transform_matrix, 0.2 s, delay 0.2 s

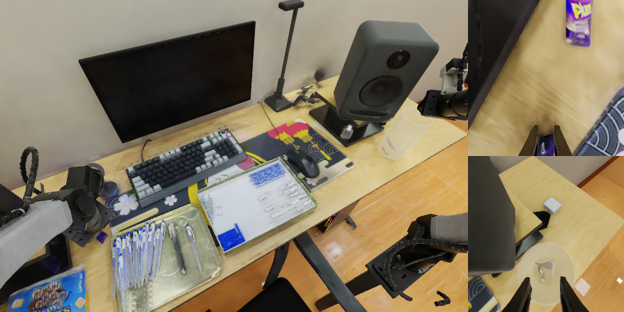R 260 -666 214, 54 -50 -68, -68 -73 1, 32. L 466 293 14, 32 22 -92, 55 -83 -1, 18. Camera 53 77 644, 56 -30 -77, -48 -88 0
right matrix: 0.501 -0.678 0.538 0.260 -0.454 -0.735 -0.504 -0.666 0.737 0.009 -0.676 0.214; gripper: 0.032
left matrix: 0.770 0.552 0.319 0.466 0.507 -0.834 0.218 0.293 0.387 -0.006 -0.922 0.014; gripper: 0.018

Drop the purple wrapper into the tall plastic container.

right matrix: 0.501 -0.679 0.537 0.260 -0.454 -0.734 -0.505 -0.666 0.737 0.009 -0.676 0.214
left matrix: 0.787 0.505 0.353 0.488 0.458 -0.863 0.213 0.294 0.412 -0.006 -0.911 0.015; gripper: 0.017
